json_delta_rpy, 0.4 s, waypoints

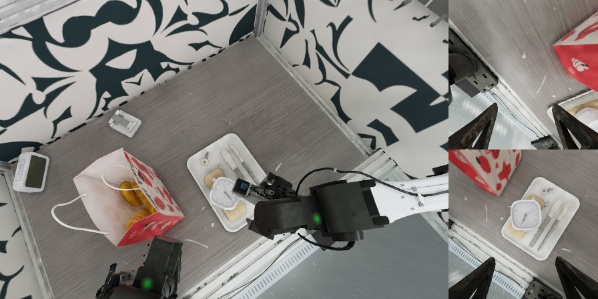R 141 -98 190, 37 26 -89, 55 -83 -2, 91. L 119 183 138, 1 4 -100, 83 -56 -1, 83. Camera 149 -10 747, 27 -17 -95, -55 -83 -1

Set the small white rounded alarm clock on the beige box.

{"right": {"position": {"x": -4.5, "y": -5.9, "z": -10.5}, "rotation": {"roll": -3.0, "pitch": 1.5, "yaw": -0.1}, "grip": 1.00}, "left": {"position": {"x": 0.1, "y": 0.1, "z": 0.0}, "rotation": {"roll": 0.1, "pitch": 0.0, "yaw": 0.1}}}
